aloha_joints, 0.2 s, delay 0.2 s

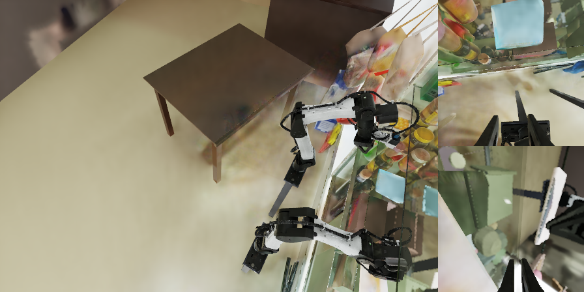R joints 16 92 69 -18 10 -84, 451 -128 300, 77 5 -63, 63 7 77, 8. L joints 21 64 91 -91 9 21, 199 275 411, 45 -1 -89, -4 -100 -1, 32. Camera -51 -518 1315, -27 46 -85, 86 51 0
[0.363, 1.126, 1.581, -1.587, 0.165, 0.364, 0.34, 0.285, 1.602, 1.211, -0.306, 0.169, -1.461, 0.09]

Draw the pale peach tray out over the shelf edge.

[0.363, 1.126, 1.581, -1.587, 0.165, 0.364, 0.34, 0.264, 1.640, 1.252, -0.532, 0.117, -1.430, 0.08]
